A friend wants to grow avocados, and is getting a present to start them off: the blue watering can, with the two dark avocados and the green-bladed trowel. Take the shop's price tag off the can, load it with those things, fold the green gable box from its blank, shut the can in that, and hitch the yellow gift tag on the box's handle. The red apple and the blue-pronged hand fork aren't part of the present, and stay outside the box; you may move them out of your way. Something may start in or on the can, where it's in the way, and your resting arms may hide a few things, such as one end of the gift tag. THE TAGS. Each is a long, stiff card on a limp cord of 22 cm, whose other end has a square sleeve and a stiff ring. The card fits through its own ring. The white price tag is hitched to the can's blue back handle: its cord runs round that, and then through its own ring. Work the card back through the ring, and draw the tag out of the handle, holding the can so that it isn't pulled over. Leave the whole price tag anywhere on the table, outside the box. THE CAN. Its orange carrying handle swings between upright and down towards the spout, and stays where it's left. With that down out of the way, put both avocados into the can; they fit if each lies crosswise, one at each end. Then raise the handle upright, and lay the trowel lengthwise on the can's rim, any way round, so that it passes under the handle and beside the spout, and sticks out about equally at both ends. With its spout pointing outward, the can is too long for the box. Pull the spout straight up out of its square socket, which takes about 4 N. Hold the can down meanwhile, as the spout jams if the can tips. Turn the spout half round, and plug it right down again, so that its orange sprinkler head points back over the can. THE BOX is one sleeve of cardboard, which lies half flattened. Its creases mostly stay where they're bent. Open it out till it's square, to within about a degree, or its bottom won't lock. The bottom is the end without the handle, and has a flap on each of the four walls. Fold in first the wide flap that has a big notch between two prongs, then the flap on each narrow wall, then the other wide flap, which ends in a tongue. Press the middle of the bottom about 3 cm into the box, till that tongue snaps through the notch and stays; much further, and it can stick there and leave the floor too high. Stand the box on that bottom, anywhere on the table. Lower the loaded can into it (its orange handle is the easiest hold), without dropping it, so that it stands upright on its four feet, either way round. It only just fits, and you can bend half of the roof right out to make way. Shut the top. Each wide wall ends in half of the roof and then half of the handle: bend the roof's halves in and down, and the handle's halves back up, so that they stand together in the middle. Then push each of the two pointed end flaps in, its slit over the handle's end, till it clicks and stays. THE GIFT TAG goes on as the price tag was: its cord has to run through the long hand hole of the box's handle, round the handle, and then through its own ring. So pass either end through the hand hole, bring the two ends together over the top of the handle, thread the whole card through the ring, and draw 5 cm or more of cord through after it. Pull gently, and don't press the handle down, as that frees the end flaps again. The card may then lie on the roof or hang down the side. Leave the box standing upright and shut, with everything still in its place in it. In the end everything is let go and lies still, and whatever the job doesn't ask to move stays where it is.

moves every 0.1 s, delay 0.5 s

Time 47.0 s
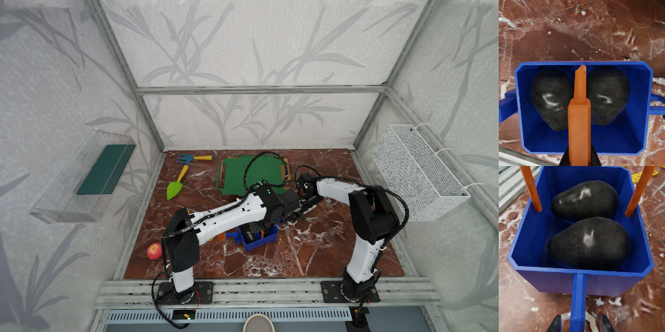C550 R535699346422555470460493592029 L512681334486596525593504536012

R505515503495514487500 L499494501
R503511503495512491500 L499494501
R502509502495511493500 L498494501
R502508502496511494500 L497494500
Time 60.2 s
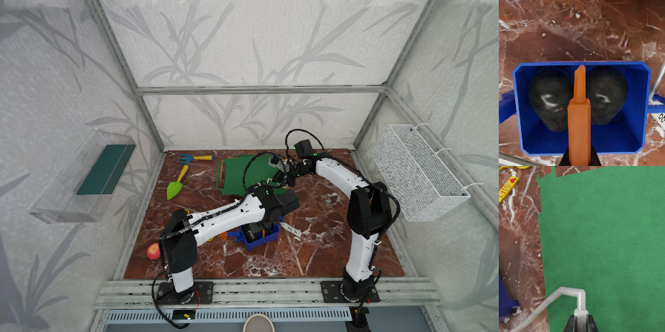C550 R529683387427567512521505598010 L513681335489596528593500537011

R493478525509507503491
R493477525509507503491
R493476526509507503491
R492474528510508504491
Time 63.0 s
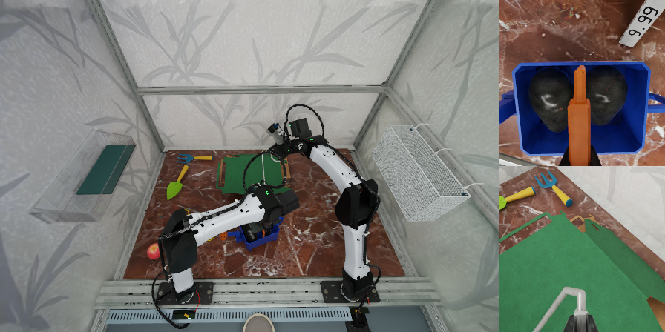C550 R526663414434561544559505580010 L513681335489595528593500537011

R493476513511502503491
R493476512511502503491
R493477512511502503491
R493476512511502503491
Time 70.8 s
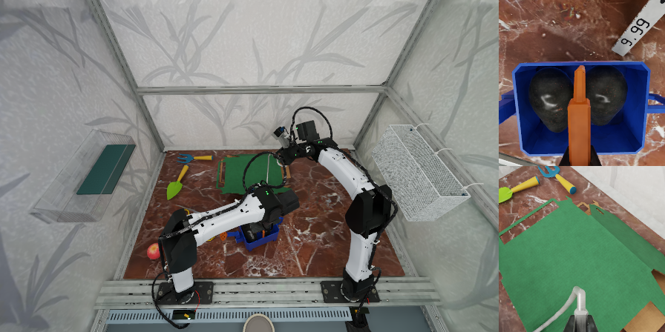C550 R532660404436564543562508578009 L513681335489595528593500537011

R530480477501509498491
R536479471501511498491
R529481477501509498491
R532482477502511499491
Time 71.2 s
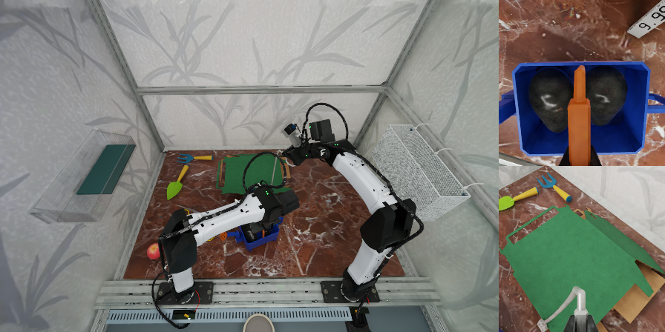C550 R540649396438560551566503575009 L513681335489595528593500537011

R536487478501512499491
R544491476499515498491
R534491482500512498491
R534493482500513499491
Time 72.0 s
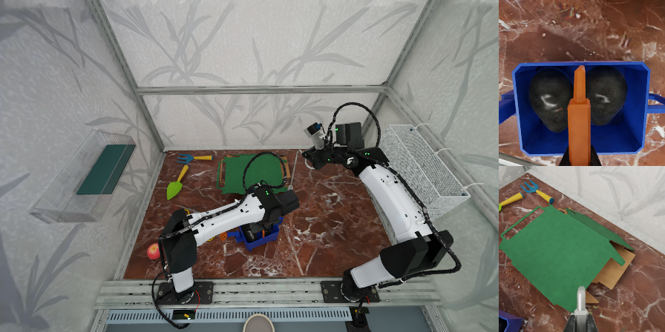C550 R557637385448558562577500564009 L513681335489595528593500537011

R538500484499515499491
R546504481498518499491
R537503484498515499491
R535501484499514499491
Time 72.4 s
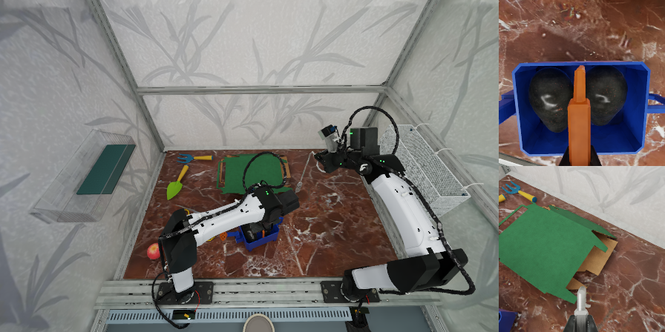C550 R568636381456558569584500554009 L513681335489595528593500537011

R538502484499515499491
R546505481498518499491
R535503484498514499491
R533506486498514499491 L499494500500503500490
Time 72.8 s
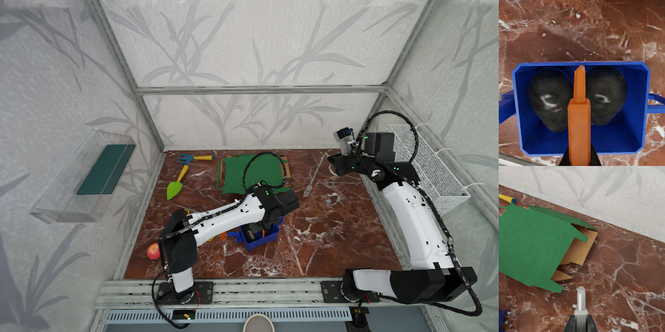C550 R580636377466558574591499542009 L513681335489595528593500537011

R536512489498515499491 L498488499500506500490
R544517489497517500491 L498483498500508500490
R540523498497517499491 L496482497501512500490
R532526507497514499491 L496480498502514498490
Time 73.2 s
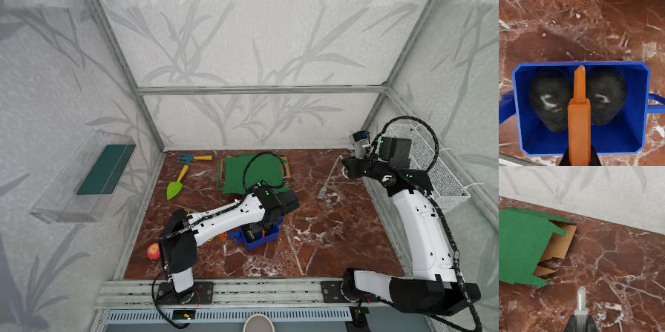C550 R592636374476558578596499529009 L513681335489595528593500537011

R526531514497512499491 L498478499503515496490
R522535519496511499491 L497480499503516496490
R520541522495510499491 L498484500504516496490
R517541524495509499491 L498488500504516496490
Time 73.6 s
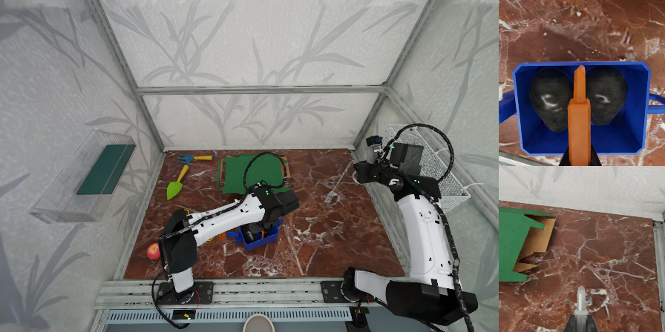C550 R603640371487560579599500516009 L512681334488596526594503533011

R513526517498507498491 L502489502504512496490
R513524518499507498491 L504488503504512494490
R513525519499507498491 L505487504505513494490
R513534523497508498491 L503487503505515493490
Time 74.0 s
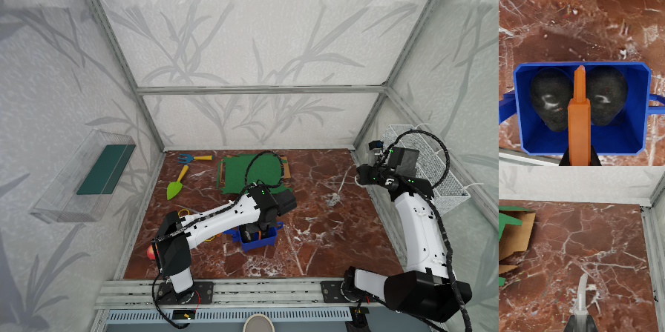C550 R609650375494564577600501507009 L511678333491596526598504520011

R510529517496507498491 L504486505505512493490
R509529516497507498491 L504486505505512493490
R510527518498507498491 L505487506505512493490
R511534522497507498491 L504488505505514494490
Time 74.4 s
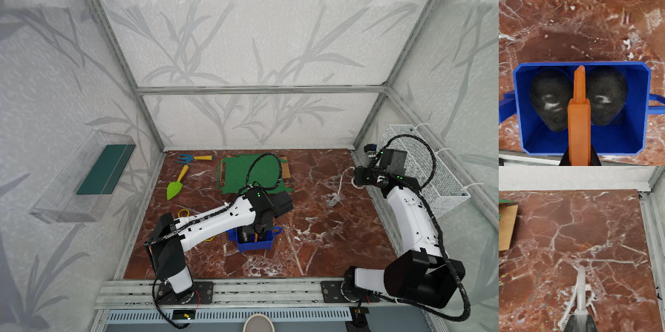C550 R613660381497567574600502502009 L509679331492596526599506508011

R509529516497506498491 L505487506505511493490
R509530516496506498491 L505486506505511493490
R509528518497506498491 L505487506505512493490
R510533524497506498491 L504487506505514493490
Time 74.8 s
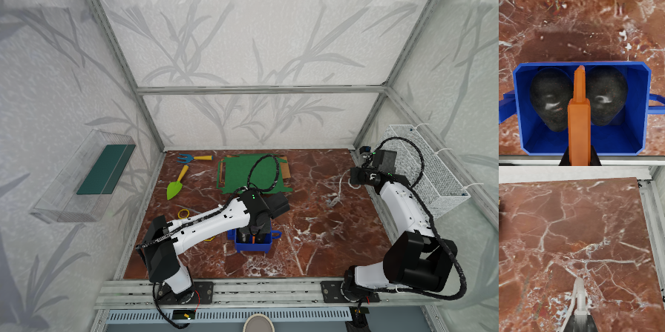C550 R615671388501570571600502498009 L508679330496597526600506495011

R508523518498506498491 L505487506506511493490
R508517523500505497491 L506486506506512492490
R509511529502505497491 L507487506506513492490
R510514535502505497491 L506487506506514492490
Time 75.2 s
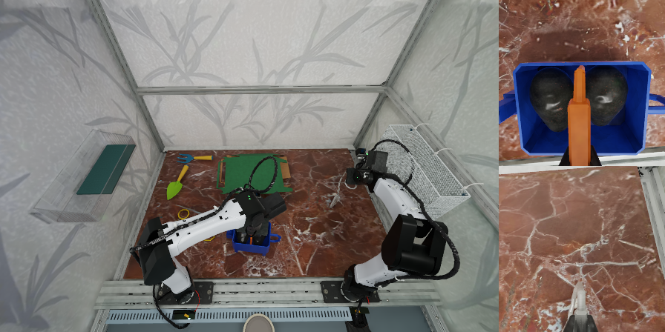C550 R617680393503574568600502494009 L507679329498597525599506486011

R510518538501504498491 L506487506506515492490
R509517539501504498491 L507486506506516492490
R508512538502503497491 L507486506506516491490
R506512538502503497491 L508486506506516491490
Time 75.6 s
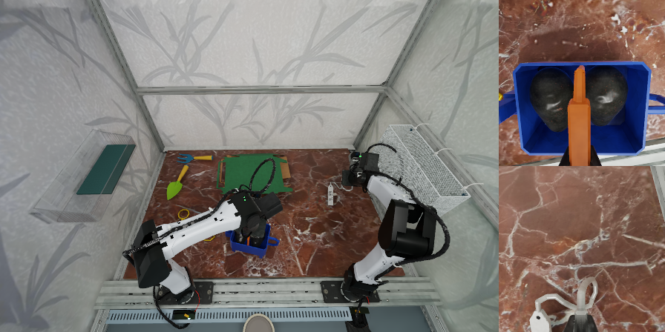C550 R619692398504577563600502491009 L506679329501597524597506475011

R506513538502503497491 L508486506506517491490
R506513537501503498491 L509486507506516491490
R507515537501503498491 L509486507506517491490
R507515535500502498491 L509486507506516491490
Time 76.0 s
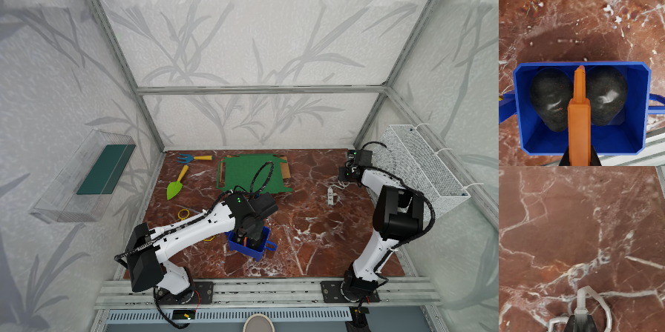C550 R621700409505578563599502490009 L504679328504597523592505462011

R505515532500502498491 L509486506506516491490
R503510520499502498491 L511486507506512491490
R501513509498502498491 L510486507506514491490
R500515503498502498491 L509487507506515491490
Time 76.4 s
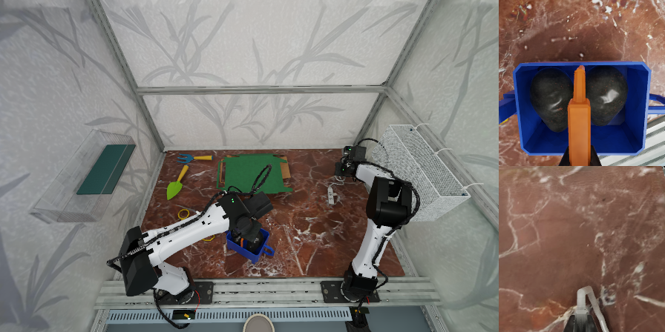C550 R623705421506577564599502489009 L503679327508597521586504449011

R501515502498503498491 L509487507506514490490
R501512502499503498491 L509489507507515490490
R501507501499503498491 L510491506507517490490
R501503500499502498491 L511494507507516490490
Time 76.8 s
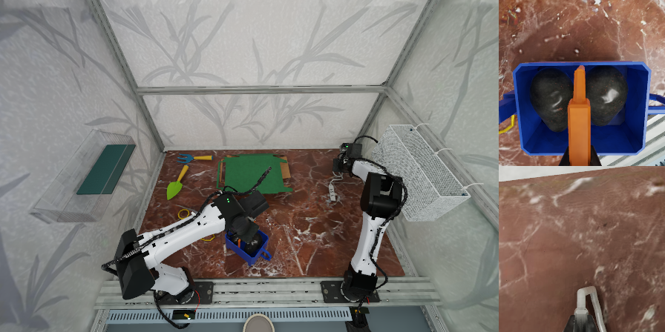C550 R624710431506576565599502490009 L502679326511598518578503438011

R501503500499502498491 L512495508507514490490
R501503500499502498491 L514497509506512491490
R501503500499502498491 L514499508505509491490
R501503500499502498491 L514502508505507492490
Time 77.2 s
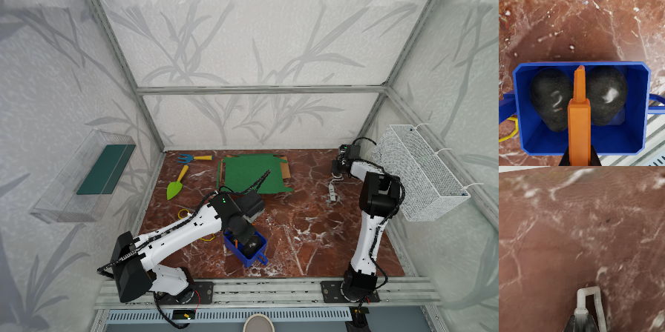C550 R624713432506576564599502489009 L500680325514598515569502427011

R501504499499502498491 L514502507504505492490
R500504499 L515502507503504493490
R500503499 L515501508503503493490
R500503499 L515501507502502493490
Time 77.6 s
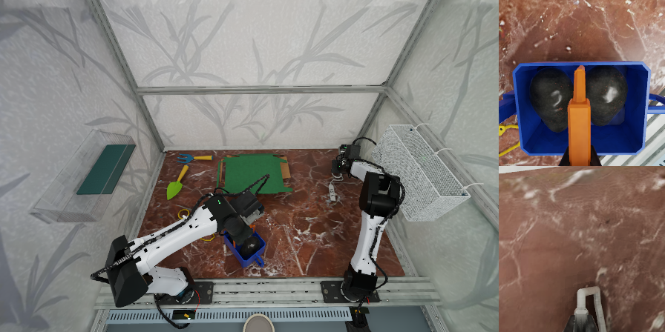C550 R624713432506576565599502489009 L500680325517597516562502421011

R500503499 L515501507502502493490
R500504499 L515501507502502493490
R500503499 L515501507502502493490
R500503499 L515501507502502493490
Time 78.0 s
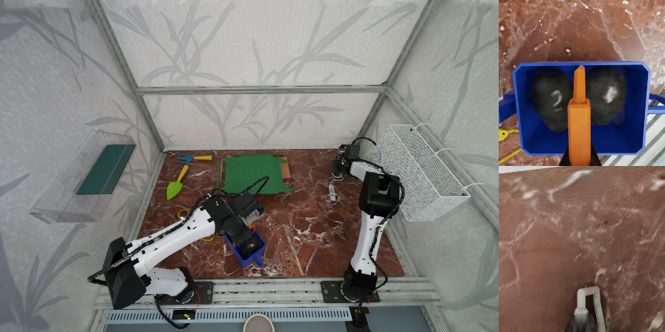C550 R624713432507576565599500489009 L500681325518597517559503419011

R500503499 L515501507502502493490
R500503499 L514501507502502494490
R500503499 L513501506502502494490
R500503499 L513501506502501495490
R500502499 L513501506502501495490
R500502499 L513501506502501495490
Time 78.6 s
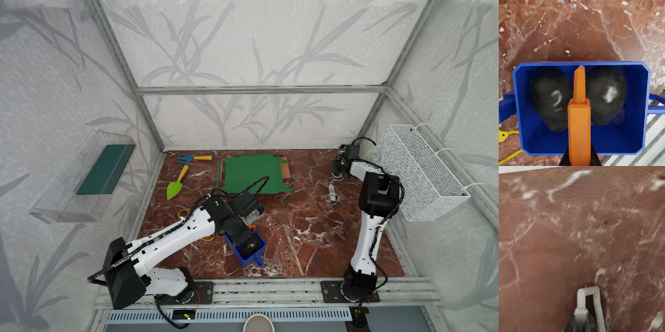C550 R624713432507576565599500488009 L500681325519597517559502419011

L513501506502501495490
L513501506502501495490
L513501506502501495490
L512501506502501495490
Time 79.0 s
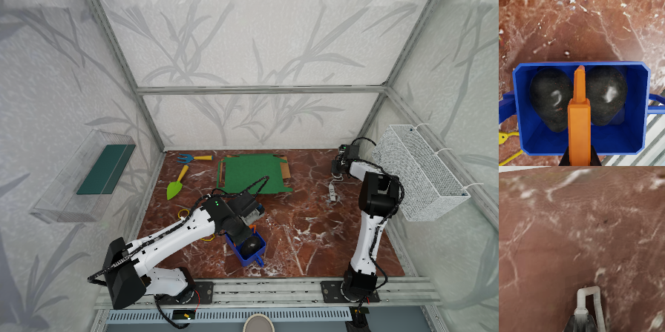C550 R624714432508576564599500488009 L500681325520597517559502419011

L509500505502501496490
L506500504501501497490
L506500503501501497490
L507499503501501497490
L507499503501501497490
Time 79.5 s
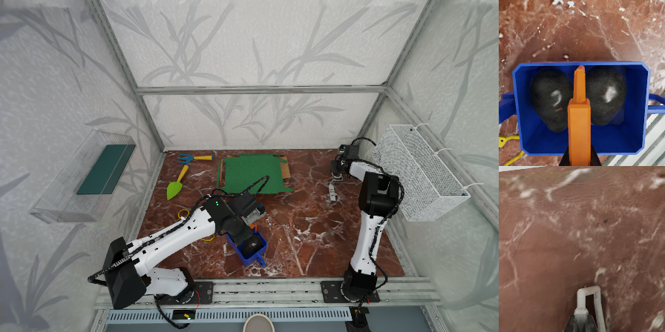C550 R624714432508576564599500488009 L501681326522596517558502419011

L506500503
L506499503501501497490
L507499503501501497490
L507499503501501497490
L506499503501501497490
L506500503
R500501499499500500529 L507499503501501497522
R500501499499500500529 L506499503501501497523
R500501499500500500522 L506499503501501498519
L504496504502500498500
L503494504503500498500
L502493503503500498500
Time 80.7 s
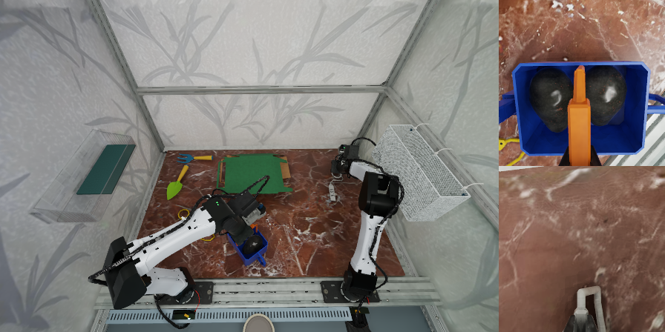C550 R624714432508576564599500488012 L502681326522596517558501419013

L502494503503500498500
L501494503
R500497501 L501494503
R500482497 L501486503
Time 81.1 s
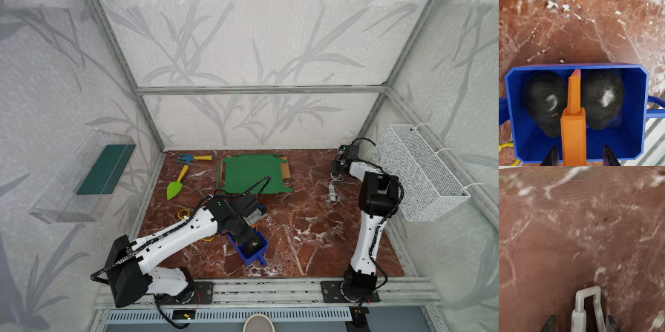C550 R624714432508577564599499487037 L503683326523596516558500418033

R500468493 L501479503
R500454489 L501472503
R500452490 L501472503503500498500
R497443487503498500493 L499473503502498499500
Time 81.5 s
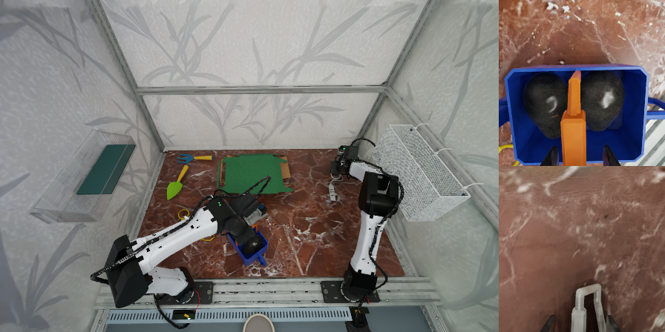C550 R624715431508577563599499487037 L503683326523596516558500418033

R494443483503496500493 L495475503501495500500
R491443478502494500495 L495472504501493500500
R492455481501495500500 L495477504501494500500
R484462478502490500500 L492483506500489501500
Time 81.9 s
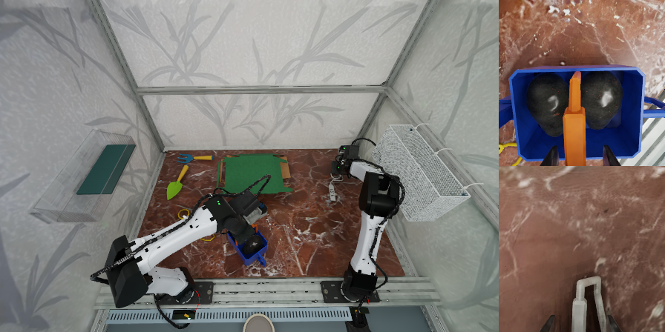C550 R624713430508578562599500488037 L503680326524596517558500418033

R476469473502486501500 L488489508500485501500
R469471467501483502500 L487489511500481501500
R464466468504480502500 L486488513501479501500
R461464470506478501500 L486487515501477501500
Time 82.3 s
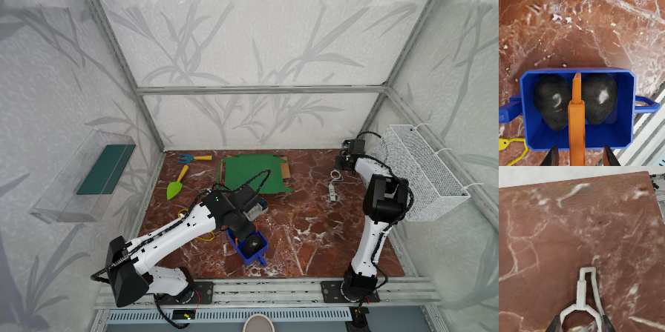C550 R623699426508577564599499489030 L504674327525595517559500419033

R462468471506478501500 L487488514501478501500
R462471472506478501500 L487488514501477501500
R461473471505477502500 L486488514501477501500
R463475471505478502500 L486488514502478501500
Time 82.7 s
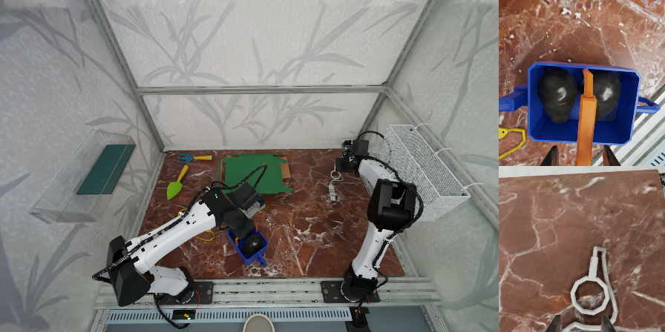C550 R617693417500577564600500500030 L501674328521596517569498427033

R462474470505478502500 L485488514502477501500
R461474468505477502500 L485488514502477501500
R462476468504478502500 L486487514502478501500
R461476466504477503500 L485488514502478501500
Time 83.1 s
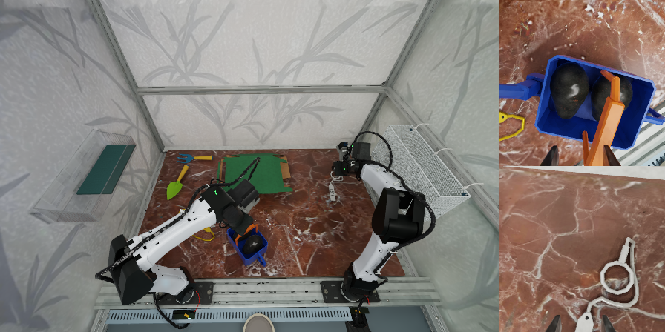C550 R608688409489575565599501516030 L498674331517597518580498440033

R460478464504477503500 L485488514501477502500
R462480465503478503500 L485488513501478502500
R461480464503478503500 L485488513502478502500
R460479463503477503500 L483489512502477502500
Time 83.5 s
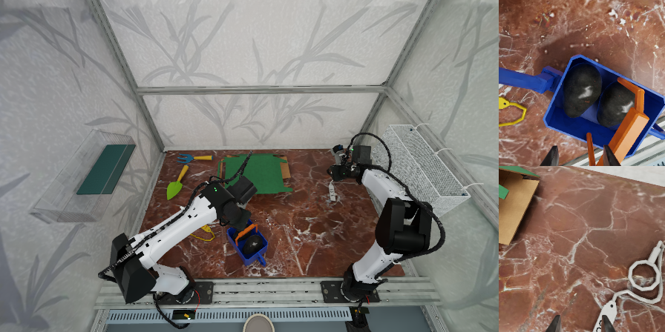C550 R597683400475573564593501536030 L495674334512597520591498458033

R462481463503478503500 L483489511502478502500
R462481461503478503500 L483488513501477502500
R462481460502477503500 L484489513501477502500
R464482461502478504500 L484489512501478503500
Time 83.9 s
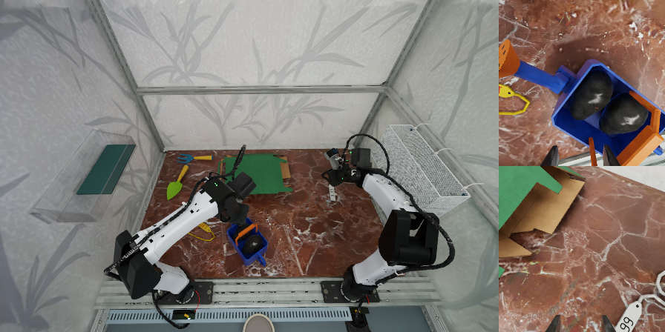C550 R588679393464571561586500551030 L493673337508598520596498473033

R462483461501477504500 L485491511500478503500
R462484459501477504500 L486492511499477502500
R466486463501479504500 L488492511499479502500
R465485462501477504500 L491495511497478501500
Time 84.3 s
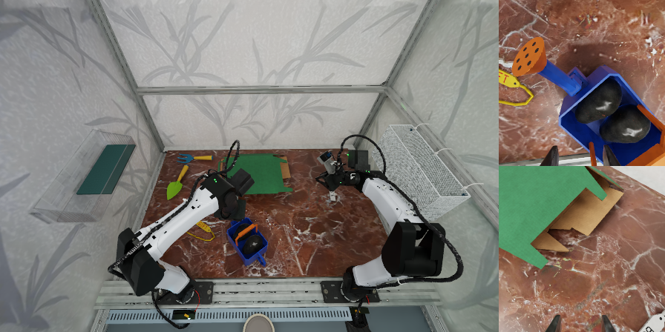C550 R578675384453569555575499566030 L489673339504598519600498492033

R464486461500476504500 L494497511495477500500
R469488466500479504500 L495497508496481499500
R467485466500478504500 L498498508494479498500
R466481466501476505500 L500499508493477497500
